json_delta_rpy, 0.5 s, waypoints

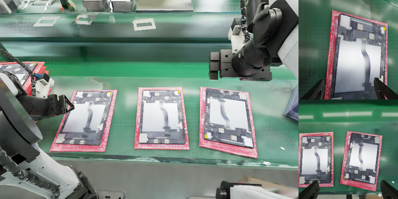R 289 -188 247, 53 0 -85, 0 -100 0, 93. L 274 344 81, 52 -18 -84, 11 -96 27, 80. Camera -79 -8 573, 64 7 -76, 6 -100 -3

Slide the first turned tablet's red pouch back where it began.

{"left": {"position": {"x": 10.3, "y": 12.3, "z": -29.1}, "rotation": {"roll": 0.0, "pitch": -4.7, "yaw": -2.5}}}
